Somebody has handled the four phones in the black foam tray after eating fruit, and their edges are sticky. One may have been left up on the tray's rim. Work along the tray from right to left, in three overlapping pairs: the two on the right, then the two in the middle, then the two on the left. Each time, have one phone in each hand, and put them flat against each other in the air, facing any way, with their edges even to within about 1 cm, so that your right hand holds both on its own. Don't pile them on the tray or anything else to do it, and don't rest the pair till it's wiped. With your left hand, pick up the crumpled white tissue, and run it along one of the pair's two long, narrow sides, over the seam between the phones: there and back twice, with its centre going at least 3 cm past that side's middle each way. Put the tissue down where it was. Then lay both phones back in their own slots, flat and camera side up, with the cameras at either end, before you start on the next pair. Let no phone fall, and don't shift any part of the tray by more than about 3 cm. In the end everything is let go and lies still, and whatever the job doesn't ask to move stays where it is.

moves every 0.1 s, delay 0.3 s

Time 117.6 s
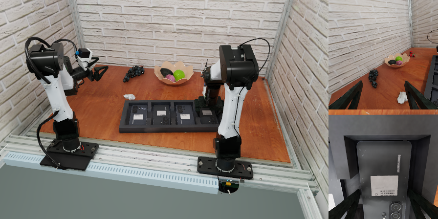C537 R553674473501597523600499502087 L427620506573490568568524431076

R487456506500504500500
R464463514502505501500
R446474517502506501500
R430488511500505501500
R425499507498505500500
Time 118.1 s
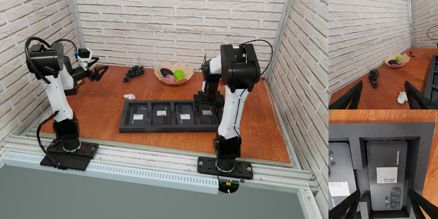C537 R548663473501597523600499500087 L427620506573490568568524431076

R426506498497506499500
R426506494498506499500
R431506491500505500500
R434507490501503500500
R458517492501502499500
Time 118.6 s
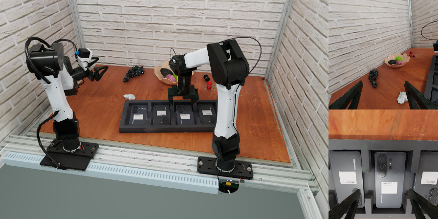C537 R515661474499597523600500504087 L427620506573490568568524431076

R478526496500502497500
R495521502500503497500
R503515505501503497500
R504509505501502498500
R504507505
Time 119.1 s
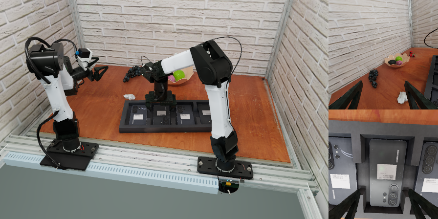C537 R496666469498597524600500506087 L427620506573490568568524431076

R504506504
R504506504
R503506502
R502506501
R502504501
